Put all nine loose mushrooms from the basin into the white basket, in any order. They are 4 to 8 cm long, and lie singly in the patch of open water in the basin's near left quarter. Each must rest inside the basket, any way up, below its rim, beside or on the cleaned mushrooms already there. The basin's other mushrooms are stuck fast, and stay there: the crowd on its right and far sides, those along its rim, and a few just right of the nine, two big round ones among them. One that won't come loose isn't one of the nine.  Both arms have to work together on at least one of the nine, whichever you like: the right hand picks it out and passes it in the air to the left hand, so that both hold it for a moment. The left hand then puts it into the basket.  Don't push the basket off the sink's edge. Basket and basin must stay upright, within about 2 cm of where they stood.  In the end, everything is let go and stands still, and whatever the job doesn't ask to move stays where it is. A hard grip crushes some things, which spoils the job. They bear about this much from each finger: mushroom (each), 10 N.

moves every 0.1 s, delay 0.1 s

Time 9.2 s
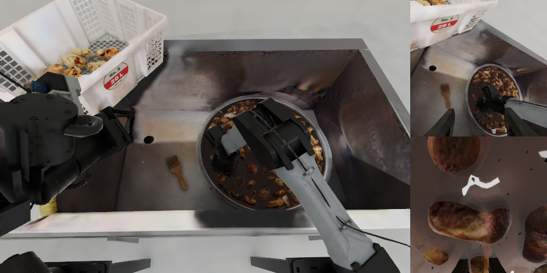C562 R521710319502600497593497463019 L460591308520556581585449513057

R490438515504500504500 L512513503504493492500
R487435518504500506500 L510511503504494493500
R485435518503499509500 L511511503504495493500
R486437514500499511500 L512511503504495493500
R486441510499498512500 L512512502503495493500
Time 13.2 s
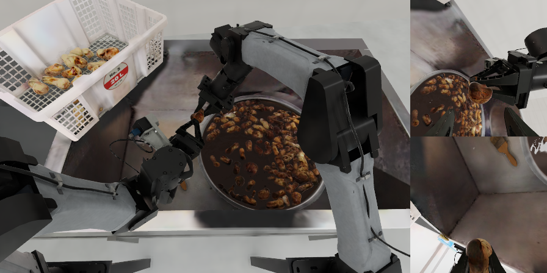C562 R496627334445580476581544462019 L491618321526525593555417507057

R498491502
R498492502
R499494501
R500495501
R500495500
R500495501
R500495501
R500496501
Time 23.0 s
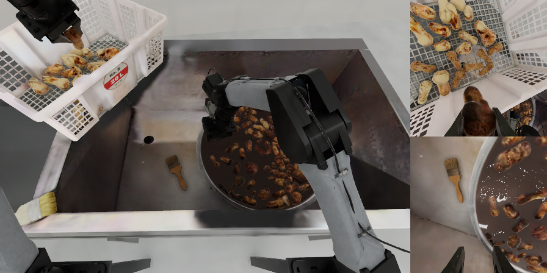C562 R509670336482598494594519527033 L423588365501590543575471560030

R505532493502491492500 L492541513491500502500
R505532493501490492500 L493545512493500502500
R505533494502490491500 L493544513496500501500
R504538495503488491500 L492550514497500501500
R502530497503490493500 L493549505494499501500
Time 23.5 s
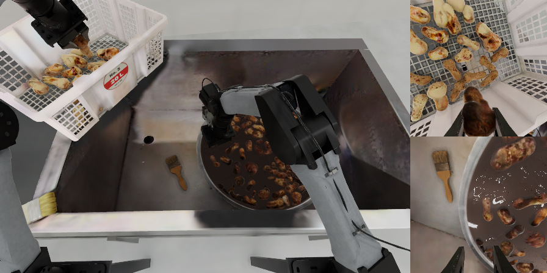C562 R511678334490599495593511536033 L420598371500591541576473560030

R501529499503490493500 L495554504493499501500
R501529502504490493500 L496555505494500501500
R500531503504490493500 L496557506493500501500
R500529502504491493500 L496557502492499500500
R499520504504493495500 L497546500493499500500
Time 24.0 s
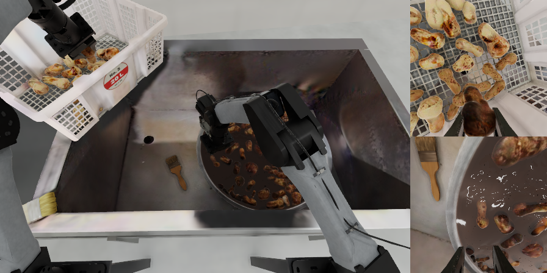C562 R512688332498600495589504545033 L419610375500591541576474560030

R498517506503495497500 L498541499494499500500
R497516507503496498500 L498537500495499500500
R497518505503496498500 L499539499494499500500
R499519502502497498500 L499540497493499500500
R498518502502497498500 L499539497493499500500
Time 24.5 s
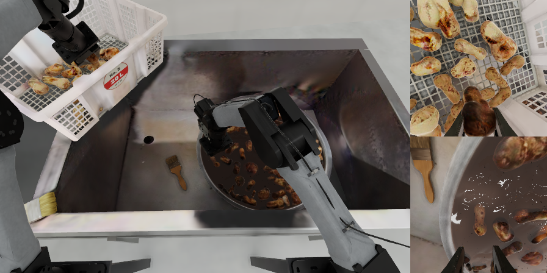C562 R512692333500600497588502548033 L418616377499591540576474560030

R498516503502497498500 L499537497494499500500
R497515503502497498500 L499536498494499500500
R497515504502497499500 L498536497494499500500
R497514503502497499500 L499535497494499500500
R497513502502497499500 L499532496494499500500
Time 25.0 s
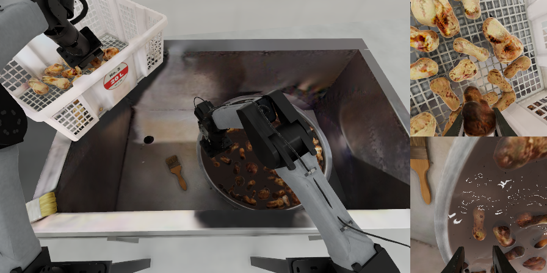C562 R512695333500600497588501548033 L418621378499592540576474560030

R497511503502497499500 L499529495494499500500
R497510502502497498500 L499528495494499500500
R498510502501497498500 L499528495494499500500
R498510502501497498500 L499528495494499500500
R499508500501497498500 L499524495495499500500
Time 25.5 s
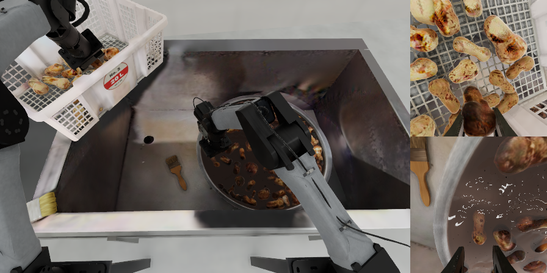C562 R511696334500600498587501549033 L418625377499593538576476561030

R500505499 L499514497
L499503500
R499500502 L498497501
L499497501
L499497501
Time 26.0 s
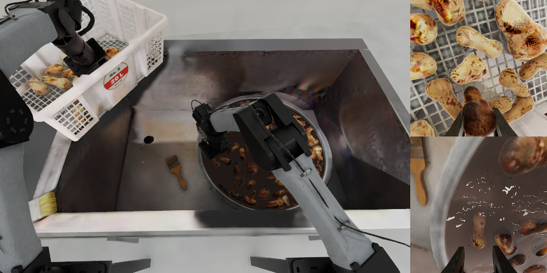C562 R512698333502600498586499551033 L418629376500594534576478562030

L499498501
L499498501
L499497501
L499498501
L499498501
L500498501
L500498501
L500498501
L500498501
L500498501
L500498501
L500498501
L500498501
L500498501
R502508499 L500498501501501500516
R503517498 L500498501501501500516
R504524496 L500498500500501500509
R504526496
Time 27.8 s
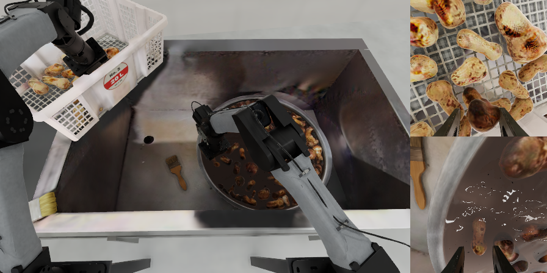C562 R512702333502600499586499551033 L418629377499594535575477562045

R502522499499501500495 L501492500501500500500
R500518502500501501495 L501486501503500500500
R500513502500500501495 L501478497
R501511500499500500495 L501470492
R501506500499500500495 L502458486502500500500
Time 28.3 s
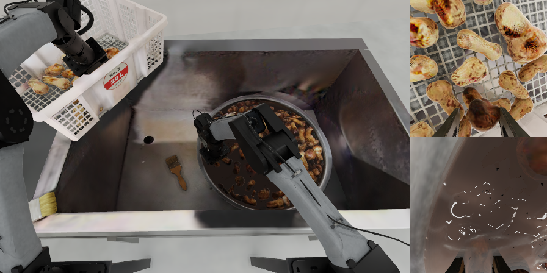C562 R512710332502600499586499551026 L418628377499594535575477562045

R502504500499501500495 L503449480
R504504497499501500495 L503458485
R504504496499500500495 L504460484
R505504496498501499495 L505461481
R505504496498501499495 L505467484
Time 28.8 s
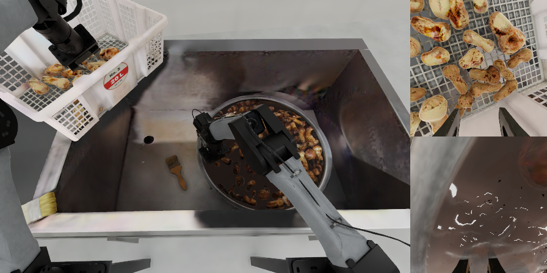C562 R511710333501600499586500551017 L418615371499593536575477562045

R505504496499501499495 L507460484502501500500
R505504496499500499495 L509456480
R506504496 L509461485
R506504496 L511456486506500500500
R505504496 L513454482507500499500
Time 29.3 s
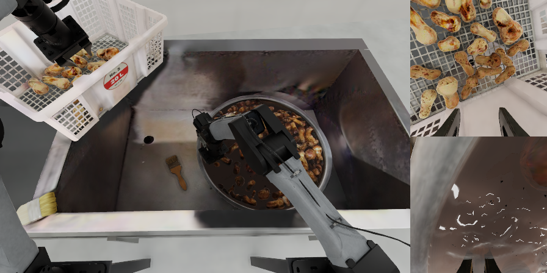C562 R511710333501600499586500551012 L418604365499594534575478562045

R505504496 L513463482506500499500
R504504496 L518467476506501498500
R504503495 L522472472506501497500
R504503495 L520480477505501497500
R505503496 L525479476507501496500
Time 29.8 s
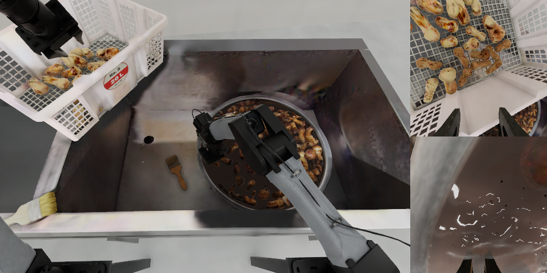C562 R511710333501600499586500551012 L422590358500590543575471560045

R505504496 L529481472508501495500
R505504495 L527487474505501495500
R500495501501500500500 L531490474507501494500
R496487508502500501500 L534495473509501494500
R496486509 L531501473505501495500
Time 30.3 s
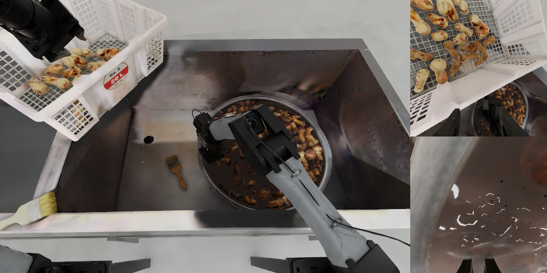C562 R511710333500600499586500551012 L430584351504584554574461555045

R496476508 L532502472506501495500
R496466507 L532504473508500494500
R496464507 L527507474505500496500
R491450512503502503500 L525508475506499496500
R487437517504503506500 L523510477507499496500
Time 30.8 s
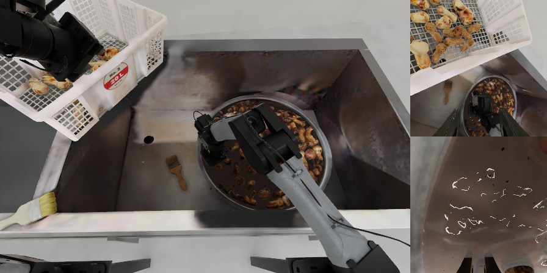C562 R513709330503600496586500551012 L442583343510576564572450548045

R484428520505505507500 L525513473506499496500
R482424520504509511500 L526514472507499496500
R483425517501513513500 L527515472508499495500
R485435513499514513500 L522517474506499496500
R485436512497517515500 L523520474507498496500
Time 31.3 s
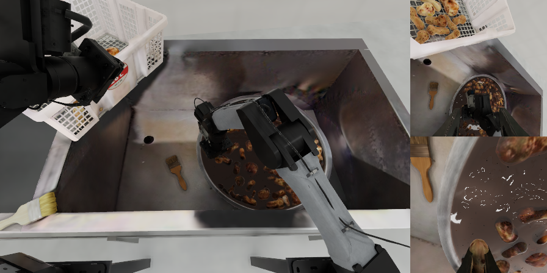C562 R512692331499600496589503545012 L453586335516565574569439539045

R484434509496518516500 L525522473508498496500
R484441508497515515500 L519521476505498497500
R482438510497516516500 L517522476506498497500
R482436508495517516500 L519523476508498496500
R485443507495515514500 L516523477506499498500
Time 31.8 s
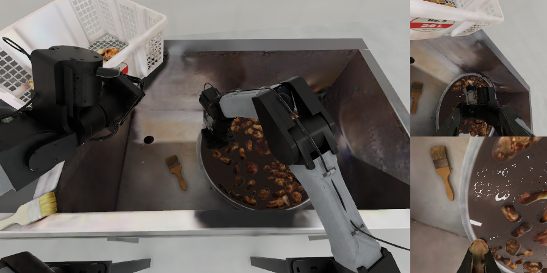C562 R510678331487599490595515528012 L464592327521553582565429529045

R483440510496516515500 L516526477505498498500
R482436510495517515500 L518525477507498497500
R482440511496515514500 L515524478505499498500
R479435514497516515500 L514530479504498499500
R477429516496517517500 L518534480506498499500
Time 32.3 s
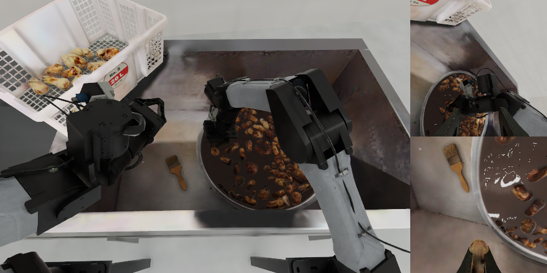C562 R509668329477596482597525508012 L474597320526540588559421518045

R478433517498514515500 L514535481503498501500
R477427520499515516500 L513539482501498503500
R476423518497516516500 L517535486504498500500
R479432516499513515500 L512531488502499502500
R481439518501510514500 L503531488499498505500
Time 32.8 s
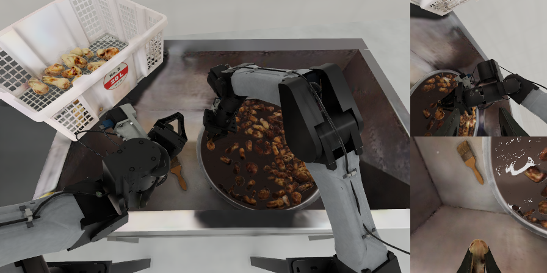C562 R505656329466591476594532488012 L484605315528528592554416509045

R482436515500511513500 L506524494501498502500
R481432514498512513500 L513526497502499501500
R481429514498512514500 L514532498501500503500
R482432515500510513500 L512524499500500503500
R483435514501509513500 L510515502
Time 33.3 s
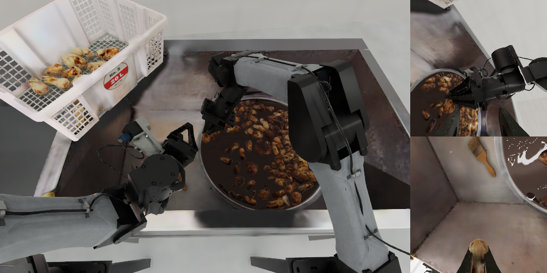C562 R501646330457587474590536474012 L489613315527525593554416507045

R485439513502507511500 L509507504
R487442512502506511500 L508505505
R487444512503506510500 L506507504
R489448511503505510500 L506507503
R490449510503505509500 L506507503
